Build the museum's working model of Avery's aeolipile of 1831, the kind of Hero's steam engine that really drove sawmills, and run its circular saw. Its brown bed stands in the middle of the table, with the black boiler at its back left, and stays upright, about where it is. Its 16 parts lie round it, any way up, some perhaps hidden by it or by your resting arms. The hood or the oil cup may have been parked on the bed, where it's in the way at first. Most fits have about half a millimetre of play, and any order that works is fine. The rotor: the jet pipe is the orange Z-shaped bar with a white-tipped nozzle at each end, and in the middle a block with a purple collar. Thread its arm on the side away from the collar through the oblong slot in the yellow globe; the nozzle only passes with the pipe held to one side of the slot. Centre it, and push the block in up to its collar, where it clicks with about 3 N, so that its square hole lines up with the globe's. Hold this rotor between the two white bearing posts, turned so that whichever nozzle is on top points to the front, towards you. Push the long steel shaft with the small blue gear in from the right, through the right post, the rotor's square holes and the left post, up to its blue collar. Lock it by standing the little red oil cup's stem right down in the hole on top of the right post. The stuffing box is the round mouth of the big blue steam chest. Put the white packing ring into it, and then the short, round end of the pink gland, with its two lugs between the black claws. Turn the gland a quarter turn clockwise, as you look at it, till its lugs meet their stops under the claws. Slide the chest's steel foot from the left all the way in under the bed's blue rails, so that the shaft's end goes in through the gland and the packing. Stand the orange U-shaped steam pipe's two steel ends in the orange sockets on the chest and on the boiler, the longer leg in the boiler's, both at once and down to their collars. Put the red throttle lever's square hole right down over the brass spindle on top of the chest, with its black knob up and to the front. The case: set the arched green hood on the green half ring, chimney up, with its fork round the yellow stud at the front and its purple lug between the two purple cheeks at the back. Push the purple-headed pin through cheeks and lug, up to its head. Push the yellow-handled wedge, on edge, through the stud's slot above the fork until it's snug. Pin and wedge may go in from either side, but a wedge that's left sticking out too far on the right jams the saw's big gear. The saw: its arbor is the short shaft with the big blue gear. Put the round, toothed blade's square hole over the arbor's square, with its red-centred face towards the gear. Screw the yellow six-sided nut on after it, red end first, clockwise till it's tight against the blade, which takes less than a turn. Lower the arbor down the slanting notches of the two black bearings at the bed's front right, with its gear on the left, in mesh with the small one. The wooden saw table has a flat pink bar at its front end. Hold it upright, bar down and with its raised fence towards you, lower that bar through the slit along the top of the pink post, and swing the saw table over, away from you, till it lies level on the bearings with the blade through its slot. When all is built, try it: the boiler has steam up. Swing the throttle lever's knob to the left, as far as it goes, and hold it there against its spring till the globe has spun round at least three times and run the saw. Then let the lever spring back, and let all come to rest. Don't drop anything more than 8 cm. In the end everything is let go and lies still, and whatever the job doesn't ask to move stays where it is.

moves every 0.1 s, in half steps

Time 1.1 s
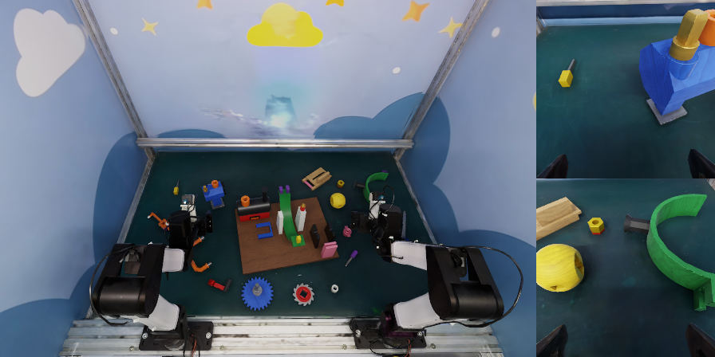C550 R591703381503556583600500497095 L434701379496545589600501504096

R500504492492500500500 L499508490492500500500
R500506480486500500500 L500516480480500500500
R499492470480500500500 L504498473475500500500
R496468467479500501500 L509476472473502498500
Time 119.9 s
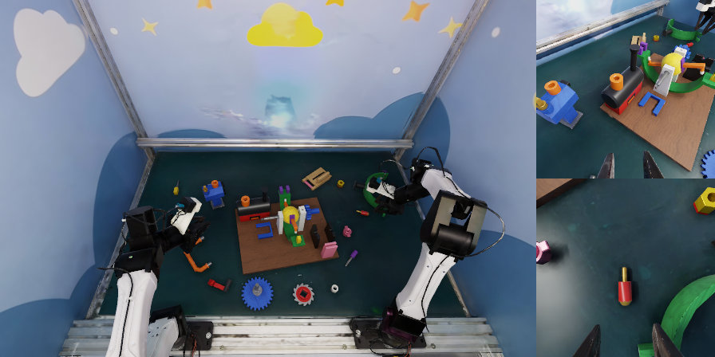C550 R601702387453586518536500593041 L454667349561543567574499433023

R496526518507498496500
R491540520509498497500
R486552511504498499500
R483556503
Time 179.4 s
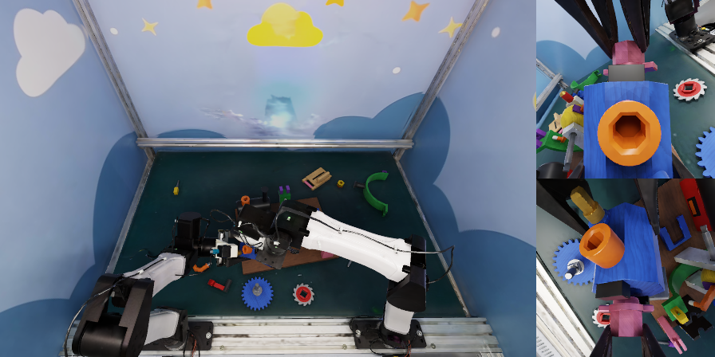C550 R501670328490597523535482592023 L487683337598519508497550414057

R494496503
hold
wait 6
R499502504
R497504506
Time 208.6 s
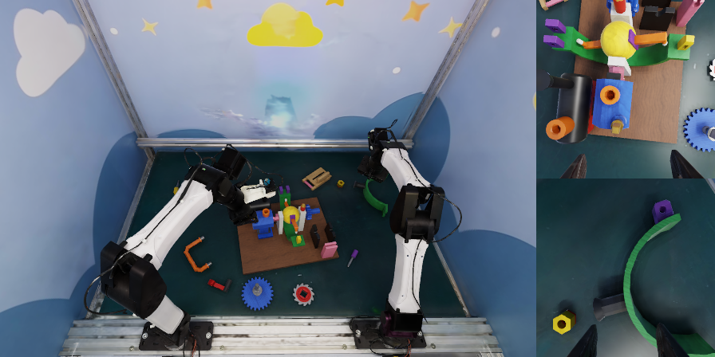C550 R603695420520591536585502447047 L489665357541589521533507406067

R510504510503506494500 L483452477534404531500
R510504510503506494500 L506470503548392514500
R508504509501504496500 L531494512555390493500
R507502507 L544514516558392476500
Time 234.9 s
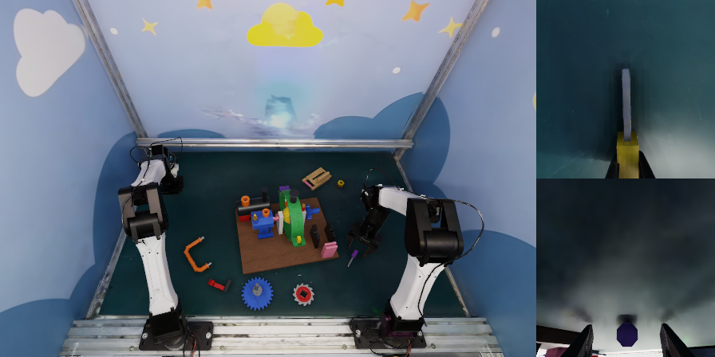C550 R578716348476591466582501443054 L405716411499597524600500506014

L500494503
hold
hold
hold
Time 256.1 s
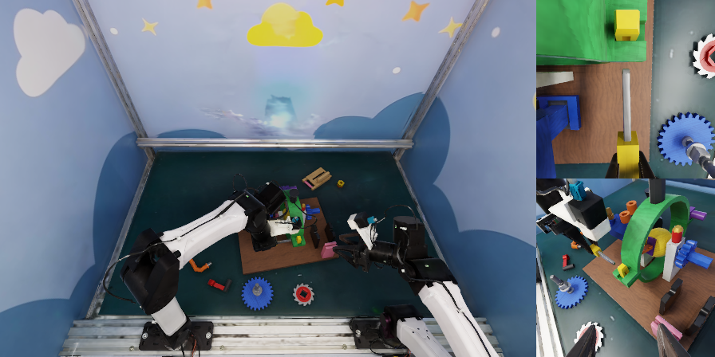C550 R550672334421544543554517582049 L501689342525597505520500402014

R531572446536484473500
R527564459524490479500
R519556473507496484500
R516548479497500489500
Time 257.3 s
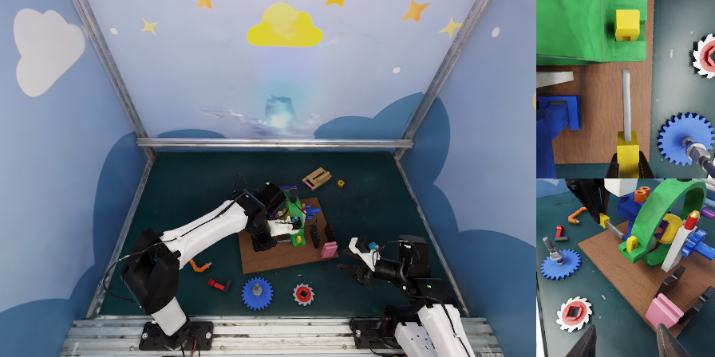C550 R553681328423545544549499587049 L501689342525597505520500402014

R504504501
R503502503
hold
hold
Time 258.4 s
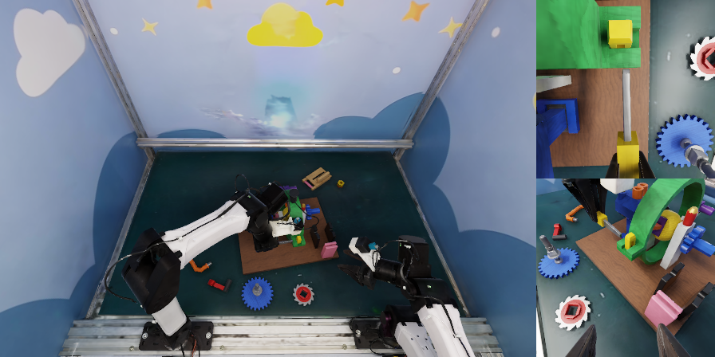C550 R554681328423546545550499587049 L503689342526597504519499402014

L524504510
L524504510
L523504509
L520502509
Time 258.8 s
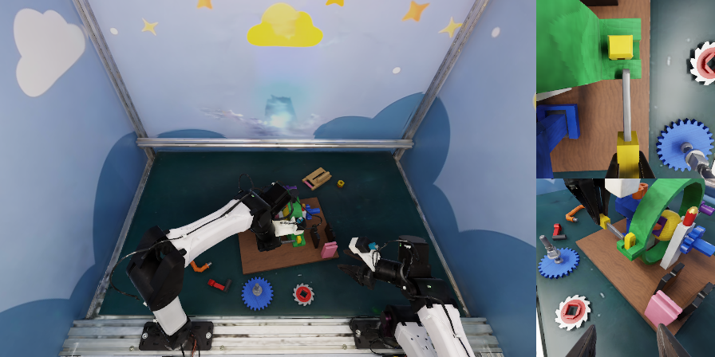C550 R554681328423546545550499587049 L505689343526597504518499402014

L517502509
L514502509
L513502507
L513502507
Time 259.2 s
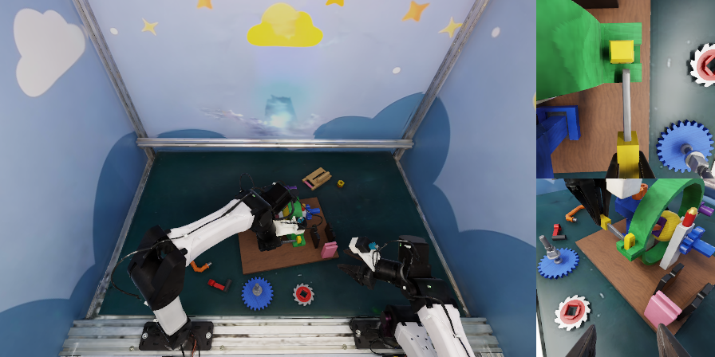C550 R554681328423546545550499587049 L506689343526597504518499402014

L513502507
L508502506
L506502503
hold
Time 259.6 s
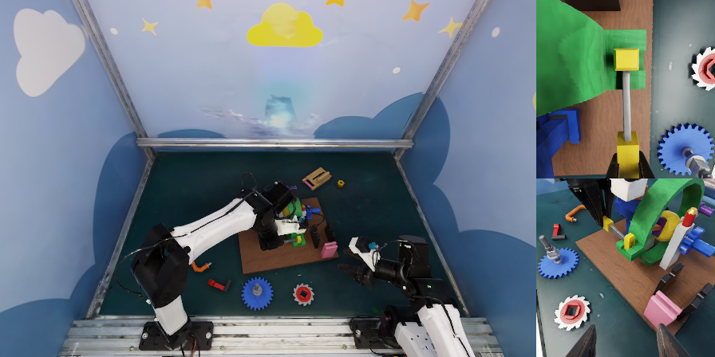C550 R554681328423546545550499587049 L506689343526597504519499402014

hold
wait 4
L504500501
L510498501
L516498504501500496490
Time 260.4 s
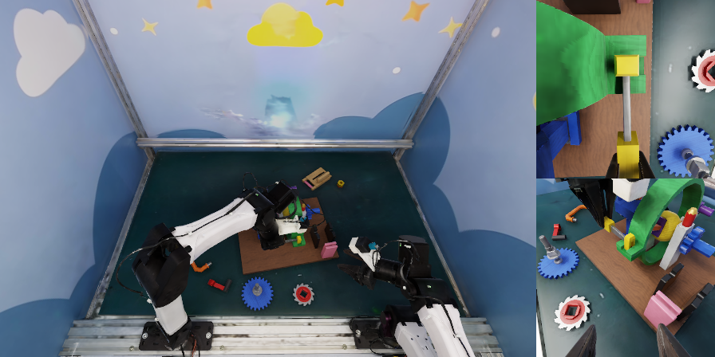C550 R554681328423546545550499587049 L508689344526596504519499402014

L518496504
L517496503501500496490
L516496504501500496490
L517494506503502494490
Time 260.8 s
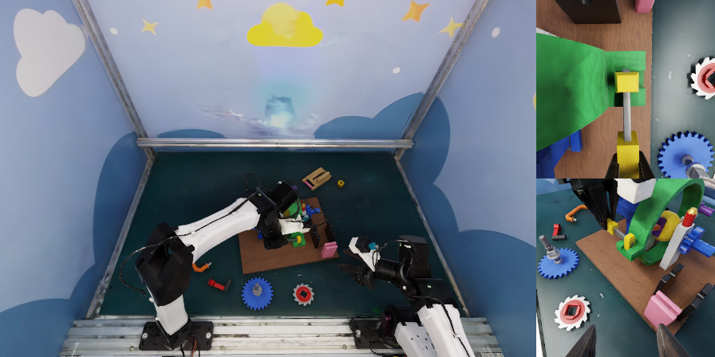C550 R554681328423546545550499587049 L510689344527596504519499402014

L520492506504502493490
L521490507504502493490
L524490507503502492490
L525488509503502492490
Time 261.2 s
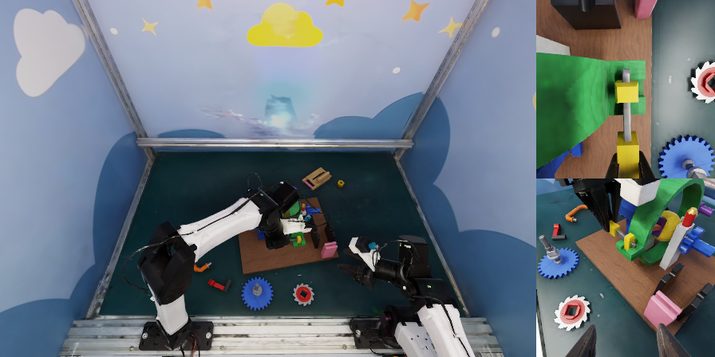C550 R554681328423546545550499587049 L511690345528596504518499402014

L524488507503500492490
L524486507503500492490
L527486507504500493490
L527486507504502493490
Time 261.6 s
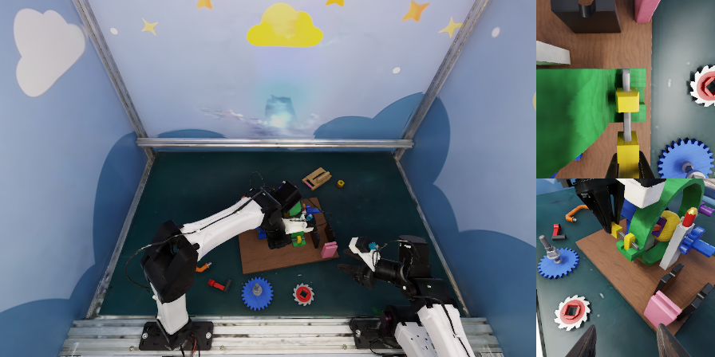C550 R554681328423546545550499587049 L513690345528596504519499402014

L531486509506502492490
L535486510506502489490
L537488512506502489490
L541488510506502489490
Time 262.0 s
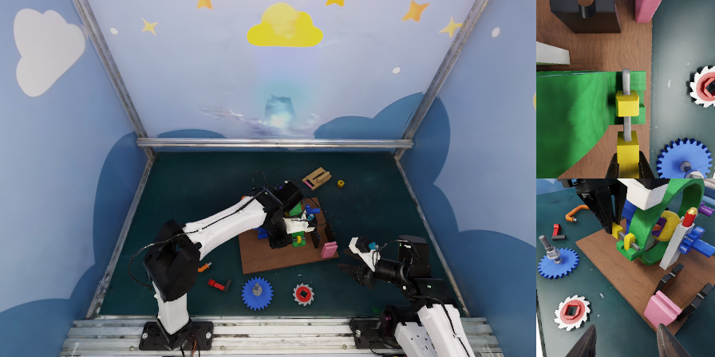C550 R554681328423546545550499587049 L513689345526596503519498402014

L545488512507504487490
L547488513507504487490
L547488513507504484490
L547488513507504484490
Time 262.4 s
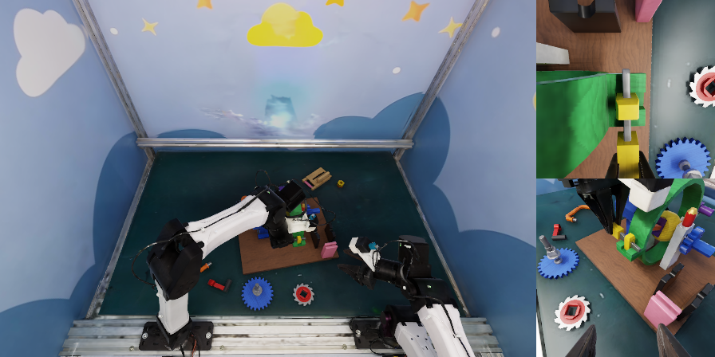C550 R554681328423546545550499587049 L514689345525597503520498402014

L547488513509504483490
L547488513509504483490
L547488513509504483490
L547488513509504483490
L547488513509504483490
L547488513509504483490
L547488513509504483490
L540490512509504486490
L534492509507504487490
L524494507506502492490
L514496506503502494490
L507498504501500499490
L501500501500500500490
L500500503
hold
L500500503500500500514
L500500503500500500514
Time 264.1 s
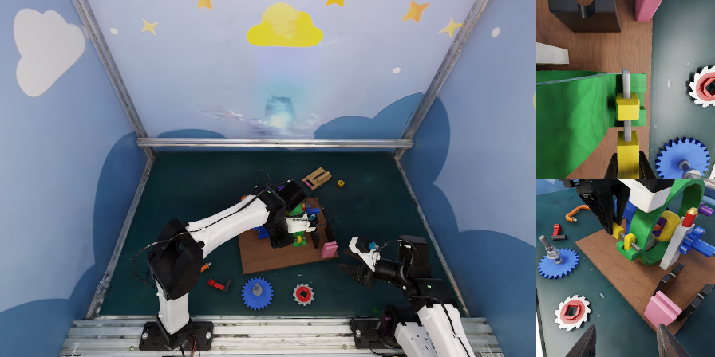C550 R554681328423546545550499587049 L514689345525597503520498402021

L500500503500500500512
hold
L497504497
L497504497
L490498493
L485494490496500504500
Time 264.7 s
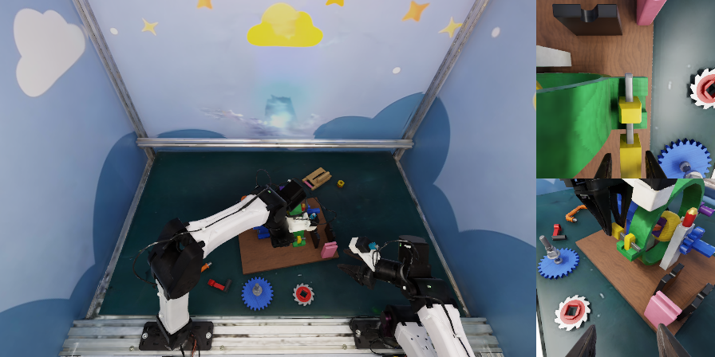C550 R554681328423546545550499587049 L514689345525597503520498402027

L476480487496500504500
L468468484497500506500
L444458483500498503500
L420450481503496503500
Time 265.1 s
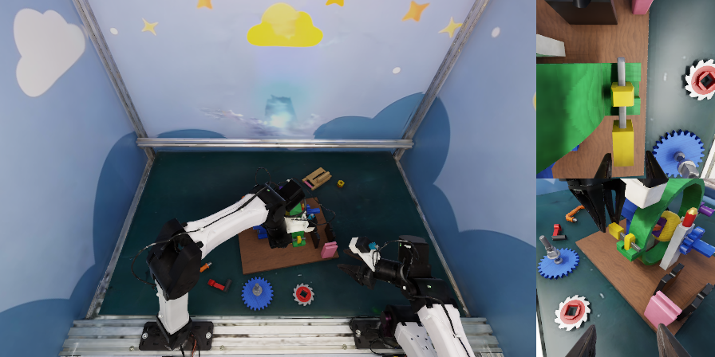C550 R554681328423546545550499587049 L511687344523597501521496402027

L380458478504492504506
L355476472506488509506
L336502482501486513513
L332514497500484517510
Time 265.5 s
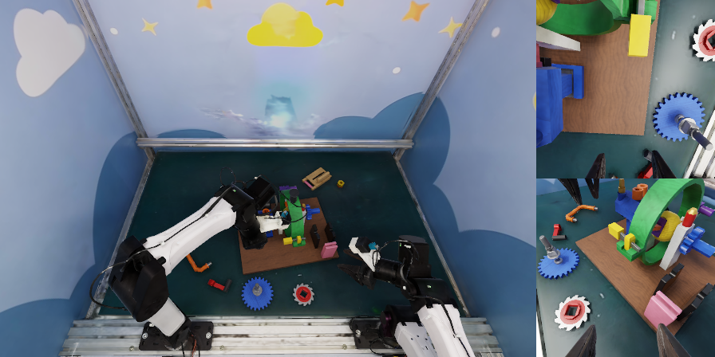C550 R554681328423546545550499587049 L490683342521598504530498405039

L333520522500480520513
L334522531498480521508
L334522534494480520507
L334520534493482518500
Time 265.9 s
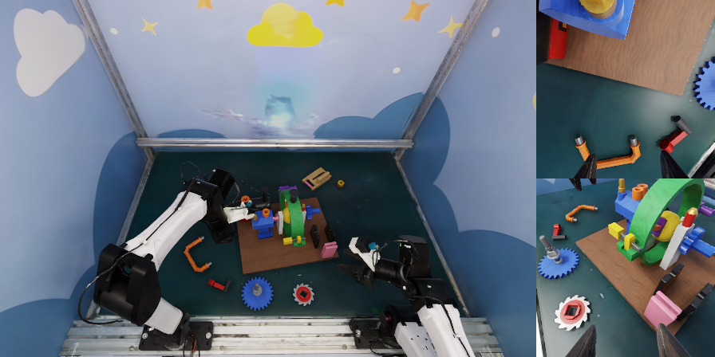C550 R554681328423546545550499587049 L464686350514599506547499412051

L337522526491482517500
L341528519489482517500
L367534513490486513500
L388540512493488510500
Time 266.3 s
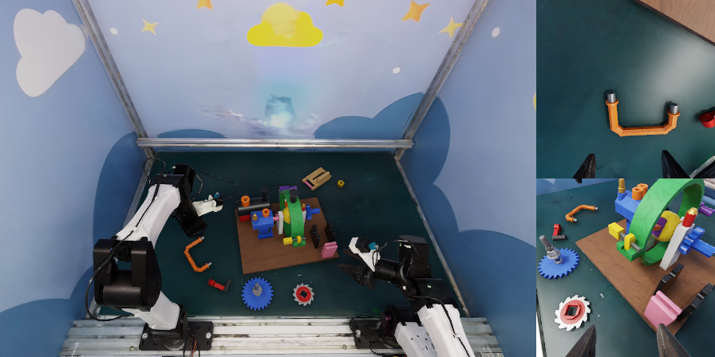C550 R554681328423546545550499587049 L440690355508600504560498420052

L426546502496494507500
L452552494494498506500
L476548484493502504500
L489542483493504504500
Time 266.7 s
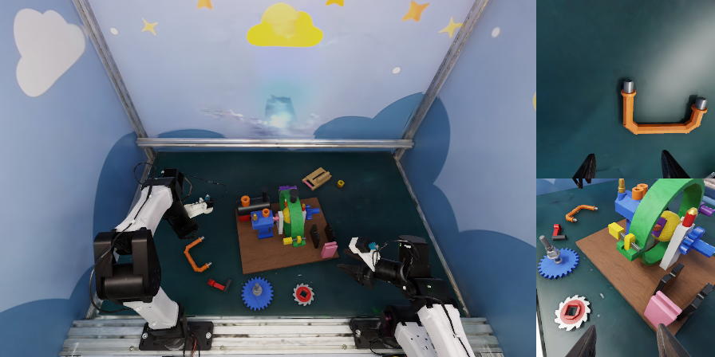C550 R554681328423546545550499587049 L433697356507600502563497422052

L492526486496504504500
L492516486496502504500
L492512486496502504500
L493510484494502503500
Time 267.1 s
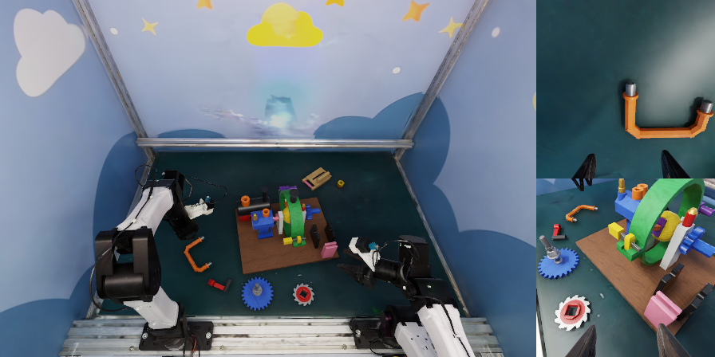C550 R554681328423546545550499587049 L433698356507600503562498422052

L492510483494502503500
L493510482494502503500
L493510484494502503500
L494504489
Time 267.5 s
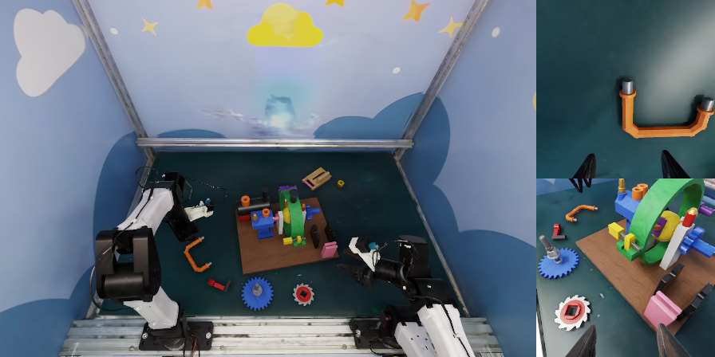C550 R554681328423546545550499587049 L433699355506600501562497421052

L494500494
L497500497
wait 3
L501506504503500500500
L501512513507500501500
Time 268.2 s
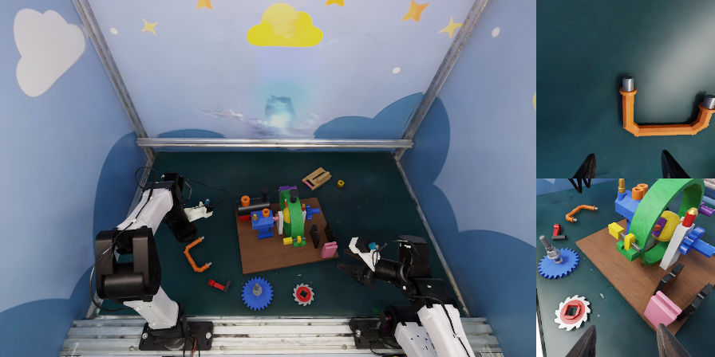C550 R554681328423546545550499587049 L432700354505600501561497421052

L503528520510500501500
L504540527513500501500
L506548520507500501500
L507550513
